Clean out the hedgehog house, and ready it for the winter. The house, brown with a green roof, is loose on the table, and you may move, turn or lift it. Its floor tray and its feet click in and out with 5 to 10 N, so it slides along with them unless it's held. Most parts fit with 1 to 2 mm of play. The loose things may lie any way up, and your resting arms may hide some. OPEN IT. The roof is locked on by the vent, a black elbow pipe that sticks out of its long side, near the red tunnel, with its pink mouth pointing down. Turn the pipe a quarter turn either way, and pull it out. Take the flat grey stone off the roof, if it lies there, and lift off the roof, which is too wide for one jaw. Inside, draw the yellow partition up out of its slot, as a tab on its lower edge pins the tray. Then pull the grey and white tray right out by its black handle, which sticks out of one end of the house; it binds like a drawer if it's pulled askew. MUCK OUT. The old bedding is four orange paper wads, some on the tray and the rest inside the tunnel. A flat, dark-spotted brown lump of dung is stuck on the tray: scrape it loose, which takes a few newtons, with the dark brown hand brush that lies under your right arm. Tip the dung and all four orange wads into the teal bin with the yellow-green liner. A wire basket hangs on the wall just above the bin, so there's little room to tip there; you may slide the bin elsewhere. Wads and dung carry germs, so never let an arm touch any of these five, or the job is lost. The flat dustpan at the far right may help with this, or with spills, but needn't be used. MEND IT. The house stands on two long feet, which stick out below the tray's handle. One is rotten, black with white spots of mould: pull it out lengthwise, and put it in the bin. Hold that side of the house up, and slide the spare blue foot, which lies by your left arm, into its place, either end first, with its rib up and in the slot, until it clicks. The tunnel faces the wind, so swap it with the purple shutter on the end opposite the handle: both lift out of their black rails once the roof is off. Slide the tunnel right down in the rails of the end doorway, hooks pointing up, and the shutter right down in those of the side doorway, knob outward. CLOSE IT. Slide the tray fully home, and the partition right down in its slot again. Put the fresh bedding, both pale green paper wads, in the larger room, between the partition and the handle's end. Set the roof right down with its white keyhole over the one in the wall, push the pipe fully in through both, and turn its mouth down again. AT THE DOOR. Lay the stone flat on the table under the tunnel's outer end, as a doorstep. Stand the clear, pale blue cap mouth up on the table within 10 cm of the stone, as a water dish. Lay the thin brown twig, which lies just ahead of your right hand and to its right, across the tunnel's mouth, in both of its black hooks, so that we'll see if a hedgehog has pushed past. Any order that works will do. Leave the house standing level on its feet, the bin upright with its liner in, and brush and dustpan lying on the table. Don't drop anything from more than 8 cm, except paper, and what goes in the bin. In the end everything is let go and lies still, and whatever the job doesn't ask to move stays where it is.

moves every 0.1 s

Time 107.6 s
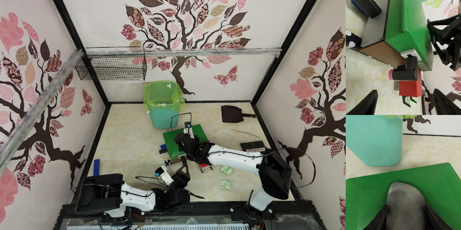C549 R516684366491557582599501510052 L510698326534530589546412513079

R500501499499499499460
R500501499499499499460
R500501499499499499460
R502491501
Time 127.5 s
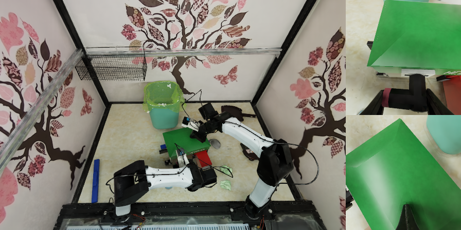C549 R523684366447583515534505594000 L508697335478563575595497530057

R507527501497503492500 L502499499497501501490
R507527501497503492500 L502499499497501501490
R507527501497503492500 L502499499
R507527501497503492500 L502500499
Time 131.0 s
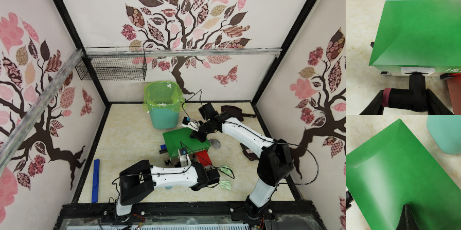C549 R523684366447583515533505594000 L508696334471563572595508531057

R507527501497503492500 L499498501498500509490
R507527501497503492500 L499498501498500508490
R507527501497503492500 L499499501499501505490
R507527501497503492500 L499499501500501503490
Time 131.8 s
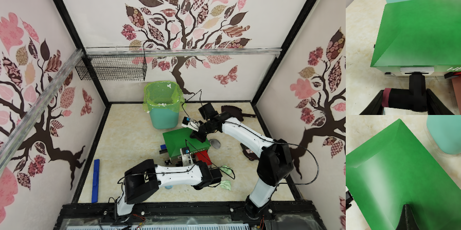C549 R523684366447583515533505594000 L508696334467563570594516530057

R507527501497503492500 L504500488
R507527501497503492500 L505500487
R507527501497503492500 L505500487
R507527501497503492500 L505500487
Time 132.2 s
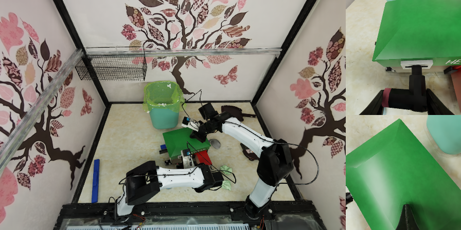C549 R523684366447583515533505594000 L509696332466563570594517530057

R507527501497503492500 L505500487
R507527501497503492500 L505501486
R507527501497503492500 L505501487
R507527501497503492500 L505501487
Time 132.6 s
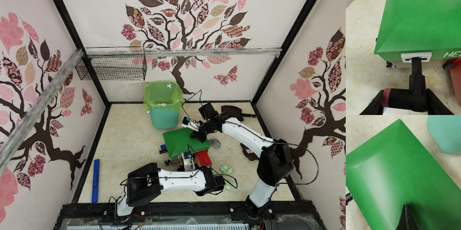C549 R523684366447583515533505594000 L510696328467563570594516530057

R507527501497503492500 L505501487
R507527501497503492500 L502501488
R507527501497503492500 L498501489
R507527501497503492500 L495500491501497502490
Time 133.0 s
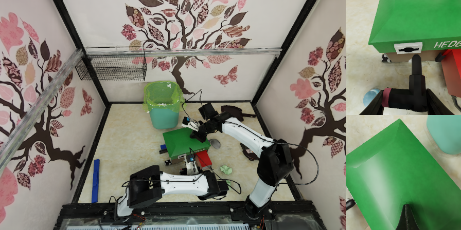C549 R523684366447583515533505594000 L514696325470564571595513528057

R507527501497503492500 L493499493501497503490
R507527501497503492500 L490498495501498504490
R507527501497503492500 L488498497501498505490
R507527501497503492500 L488498497501498505490
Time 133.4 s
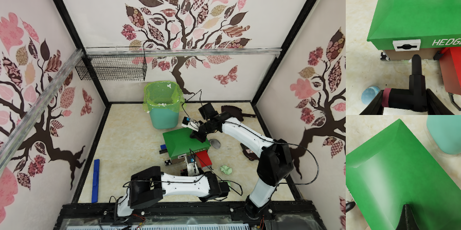C549 R523684366447583515533505594000 L515697324471565571595512529057

R507527501497503492500 L488498498501498505490
R507527501497503492500 L488498498501499505490
R507527501497503492500 L489498498501499505490
R507527501497503492500 L492499498501499504490
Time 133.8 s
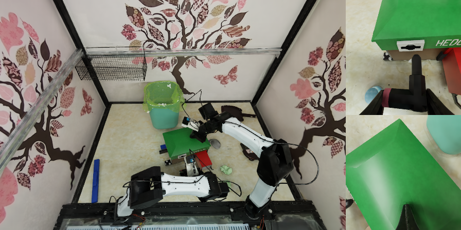C549 R523684366447583515533505594000 L513696324469564570594513530057

R507527501497503492500 L493500499501500504490
R507527501497503492500 L496500500
R507527501497503492500 L497501501
R507527501497503492500
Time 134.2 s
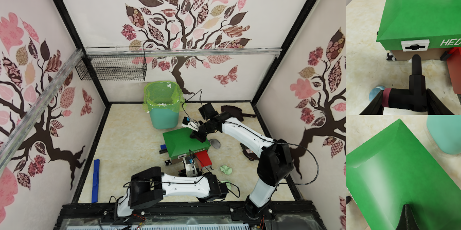C549 R523684366447583515533505594000 L512696323466563570594516531057

R507527501497503492500
R507527501497503492500 L501499502
R507527501497503492500 L502499502
R507527501497503492500 L502499502
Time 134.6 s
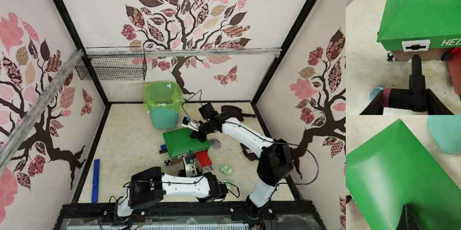C549 R523684366447583515533505594000 L511696323466563570594516531057

R507527501497503492500 L502499501
R507527501497503492500
R507527501497503492500
R507527501497503492500
R507527501497503492500
R504516504499502494500 L493506494496500497490
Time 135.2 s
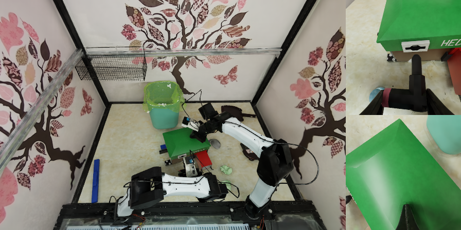C549 R523684366447583515533505594000 L511696323466562571594516530057

R501504506501502497500 L484513488492501495490
R497493505503500499500 L471518486488502494490
R493481503504499501500 L467516485484501491490
R490472502506497503500 L469514487483501489490
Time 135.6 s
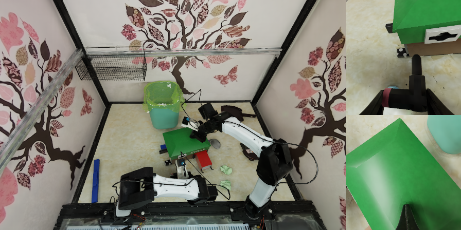C549 R523684365448584513533506594000 L501701320467567567594519527057

R484473489507493506540 L469513496484500490490
R478474480508490510540 L466512505485499492490
R474475473509487512540 L465510510486499494490
R479476480509490512531 L479506506489500494490
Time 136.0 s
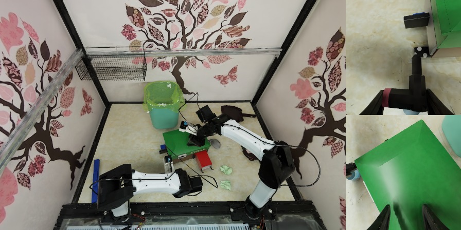C549 R520684357445583508524507597054 L487703323468575558594519527057

R477478477508490512524 L482503510491501495490
R476480475507491513509 L480502515492501496490
R474482467507489514500 L471500521493499498490
R478482474506492512500 L479499515494500497490
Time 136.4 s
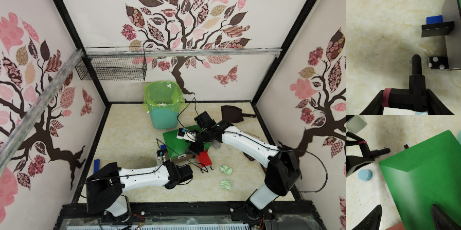C549 R515684348440580504513506599070 L478703328466578553593522529057

R479484473504493512500 L484499518495501498490
R479487471503493511500 L482500522496501498490
R478486466504493512500 L476500529497500498490
R480483477505495512500 L483499521498501497490
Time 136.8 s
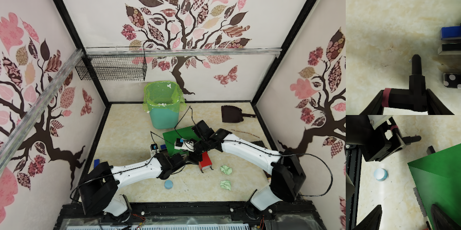C549 R512688336438578495504509599070 L469703335461578549592526531057

R483477492506498512500 L497499512499503496490
R486472505507500512500 L506499506500504495490
R487471504507500511500 L507500505501502494490
R487472504507500511500 L506500504501500493490
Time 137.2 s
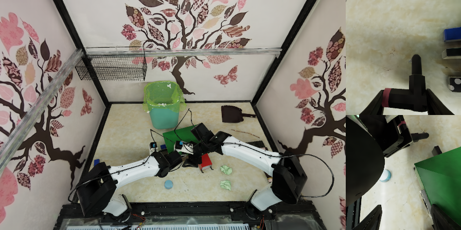C549 R511688334437577495505510599070 L468703337462578549592528527057

R487472504507499511500 L506499504501500493490
R488474504507499510500 L505500503500499494490
R491481503505499507500 L503501501500500496490
R494489502503499504500 L502502500
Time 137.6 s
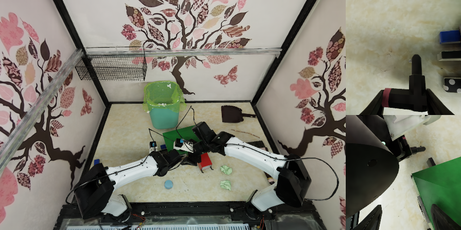C549 R509683335431573499504505600070 L469703338465580550593523528057

R496495501
R498497502
R498497502
R499498501
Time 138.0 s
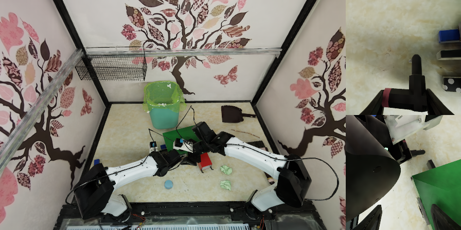C549 R508682335431572499504505600070 L469703337466580549594523527057

R499498501
R499498501
R499498501
R499498501
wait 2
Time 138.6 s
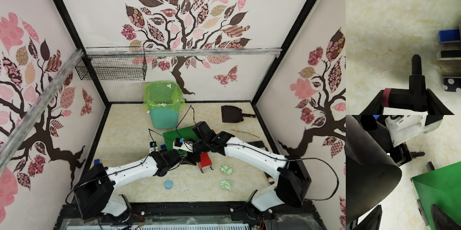C549 R508681335430571499503504600070 L469703337466580549594523527057

R501501501
R501502501
R501502501
R501502501
R501502501
R501502501
R501502501
R501502501 L495500510501500500490
L495500510
R501502500 L495500508
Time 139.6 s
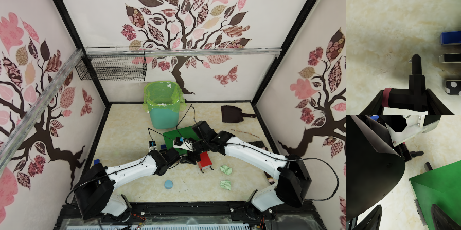C549 R508680336430571500504504600070 L468703339465580549593523528057

R501504497 L499499505
R501504497 L502499503
R501504497 L502499503
R501504497 L502499503
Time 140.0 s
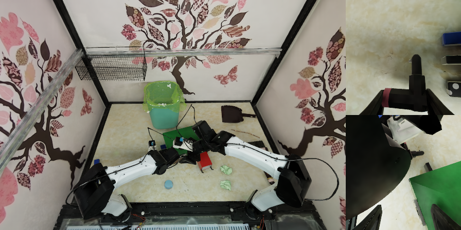C549 R508680336430571500504503600070 L468703339465580549593524527057

R501504497 L502499503
R501504497 L502499502
R502504497 L502498502
R502504498 L501498502
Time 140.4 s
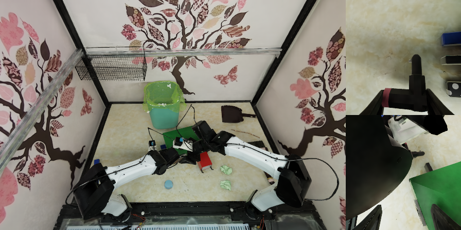C549 R507680336429571500503503600070 L468703339466580549593524527057

R502504498 L501498502
R502504498 L501498502
R502504498 L501499502
R502504498 L501499502
R502504499 L502499502
R502504499 L502499501
R511502501 L501499501
R520499504 L501499501
R532496507 L501499501
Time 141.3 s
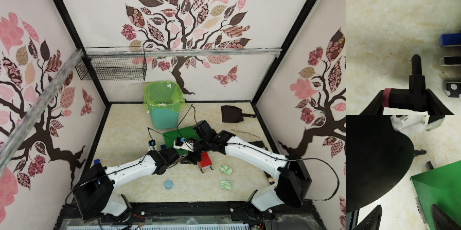C549 R510681336431572498502505600070 L468703340467580550594521528057

R539492509
R534485511502500502500 L487505505500500502490
R526480509504500505500 L476509511500500503490
R513482505504499505500 L470511522503501503490
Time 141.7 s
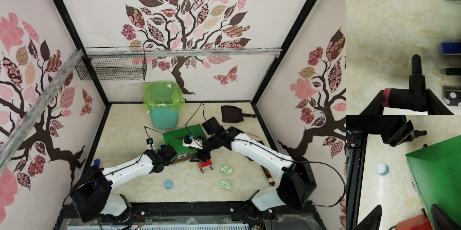C549 R521682338434575497504507600070 L465703344467579552593518531057

R505483504504499505500 L473511530504503504490
R501485504504500505500 L479509537506505504490
R499484506504501506500 L489507530505506504490
R499484508504501506500 L489509531504506504490
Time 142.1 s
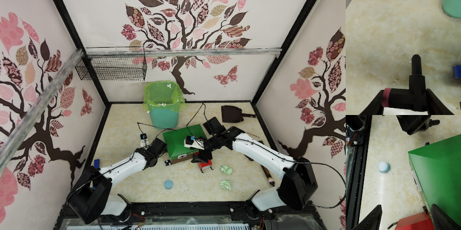C549 R522682337434575495502508600070 L457704354467575557593517532057

R499484508504501506500 L487512533504506504490
R498485507504501506500 L482514538504505504490
R498487507504501504500 L488513530503506502490
R497491506503501503500 L493512532503507501490
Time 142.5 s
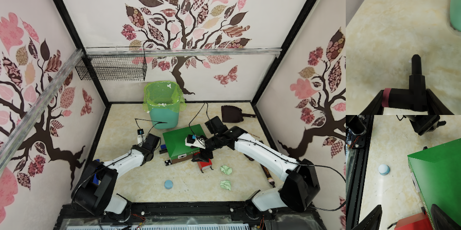C549 R522679338432573497502506600070 L450706364464570561592519533057

R497494505502501502500 L494512535504508499490
R497496505 L490514540505507499490
R498496504 L495511534504507498490
R499497503 L497509536506508498490
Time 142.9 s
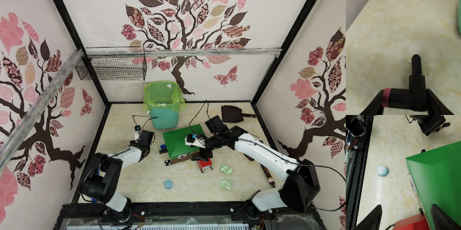C549 R521678339430572498502504600070 L444709373463568564593519533057

R499499502 L498507538507509498490
L495507540508508498490
L498504538508508498490
L503504533508507497490
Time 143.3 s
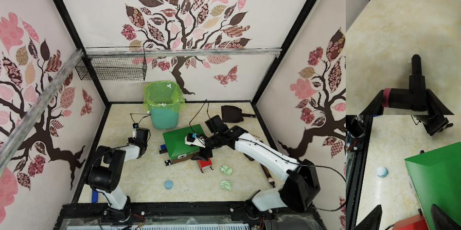C549 R521677339430571499503504600070 L439713381464565567593519531057

L507506527507507497490
L507509521506506497490
L507510517505506497490
L507507514504505497490
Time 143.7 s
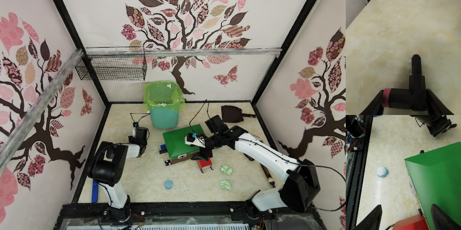C549 R521677339430571499503504600070 L439715386466563570594517530057

L508508510503505498490
L508510507502504498490
L508512506502504498490
L507514505501504498490
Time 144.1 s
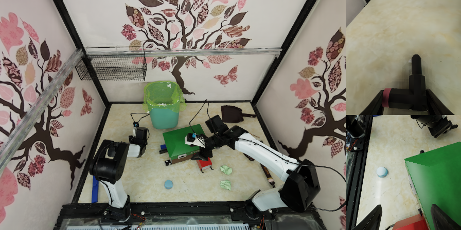C549 R521677339430571499503504600070 L439716387467561572594516530057

L507512503501504498490
L507511502500504498490
L507509501500504498490
L507509501500504498490
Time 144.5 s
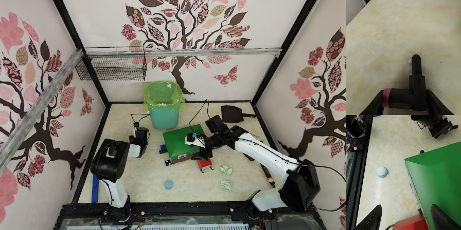C549 R521677339430572499503504600070 L439717388467560572594516530057

L507509501499504498490
L507510500499504498490
L506509499499503498490
L504505500
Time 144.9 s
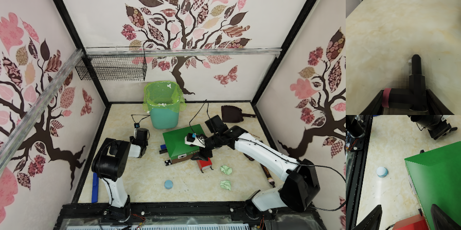C549 R521678339430572499503504600070 L440719388469562572595515528057

L503501501
L502499501
hold
hold
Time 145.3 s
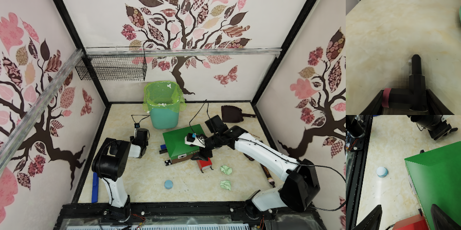C549 R521678339430572499503504600070 L441719388470561573595514527057

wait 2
R497506493500498501500
R494512485500496501500
R489521475501495502500
R487529465500494502500
R488524468501496503500
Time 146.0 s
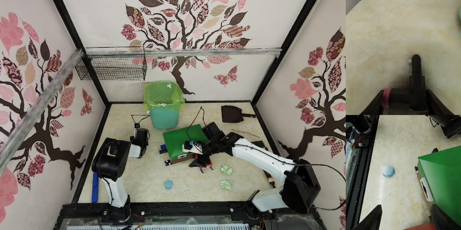C549 R518684333430572494497506600070 L441719388470561573595514527057

R487519473503498505500
R486519474504498506500
R486520473504498505500
R483522476503495506500
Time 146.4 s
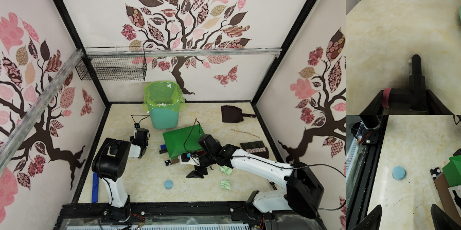C549 R514692321429570490491505599070 L441719388470562573595514527057

R480522480503494507500
R480522483503493507500
R480525488502492506500
R481522493501492505500
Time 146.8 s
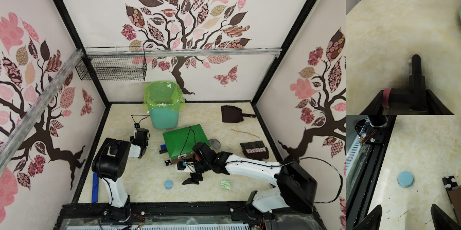C549 R508700317427567486484503599070 L441719388470562573595514527057

R483517496501492505500
R486513495501492505500
R488508494502492505500
R490503495502494505500
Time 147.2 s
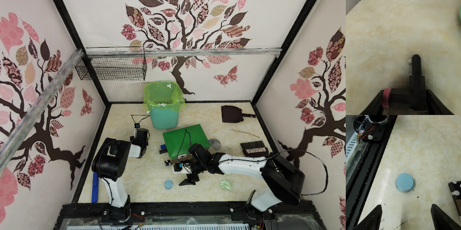C549 R505705317427566483480504598070 L441719388470562573595514527057

R491502495502494505500
R492502495501495504500
R492504494501495504500
R491504494501496503500
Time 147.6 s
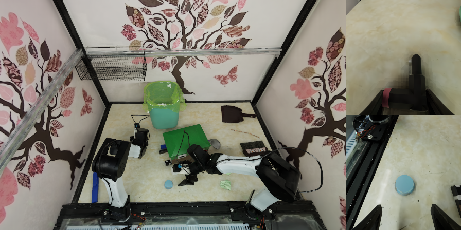C549 R503707317427565482478503598070 L441719388470562573595514527057

R491503494501496504500
R494501495501497503500
R496499496501497503500
R497498496500497503500
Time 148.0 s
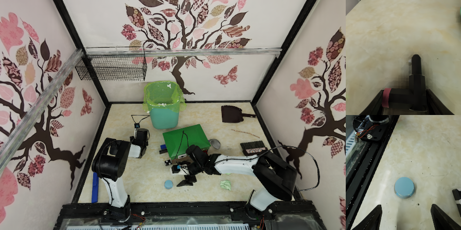C549 R502708317426565481477502597070 L441719388470562573595514527057

R498499495500497502500
R498499495500497502500
R498499495500497502500
R498499496
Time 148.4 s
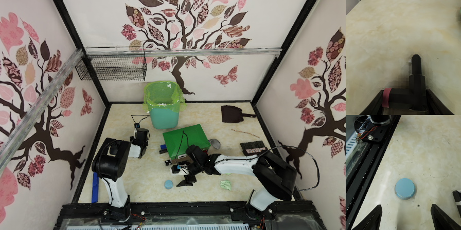C549 R501708316426564480476502597070 L441719388470562573595514527057

R499500497
R500501498
hold
hold
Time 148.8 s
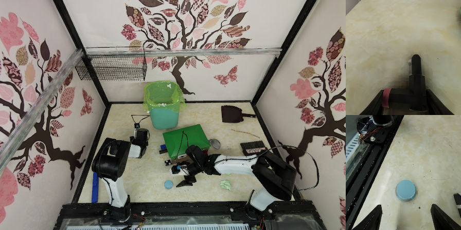C549 R501707316425563479474501597070 L441719388470562573595514527057

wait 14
R493508497
R484515496500501500500
R485514497
R484513501501503501500
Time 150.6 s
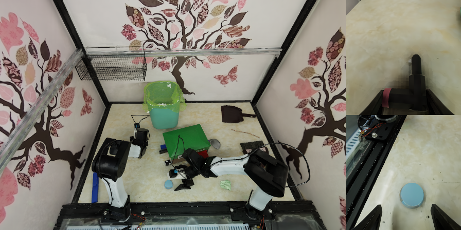C549 R498713313427564476472504596070 L441719388470562573595514527057

R484509505503504503500
R483510505503504502500
R485510504502503502500
R488505505502504502500
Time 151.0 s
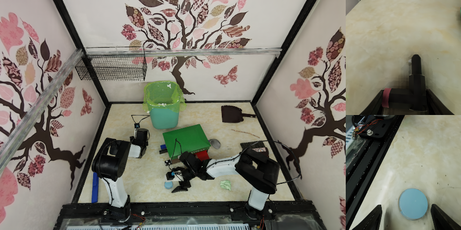C549 R495717312426563477472503596070 L441719388470562573595514527057

R490502507502504502500
R490502507502503502500
R491504506502503501500
R491505505502503501500
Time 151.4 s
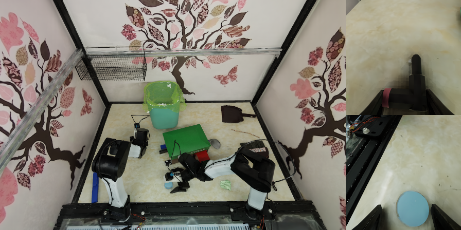C549 R493720312426563477473503596070 L441719388470562573595514527057

R491504505502503502500
R491501506502503502500
R494501507502503501500
R496501506501503500500
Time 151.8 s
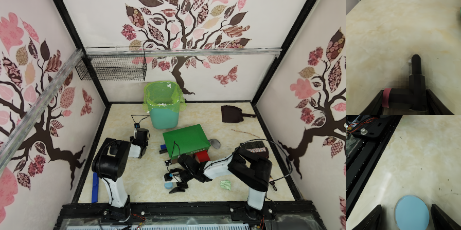C549 R491720312424562478473501596070 L441719388470562573595514527057

R497501505501503499500
R498501505501503499500
R498501505501503499500
R498500505
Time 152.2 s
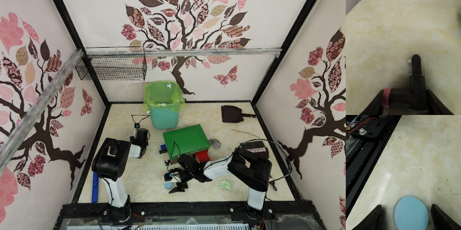C549 R491720312424562479473501596070 L441719388470562573595514527057

R499500504
R499500504
R499500503
R499500503
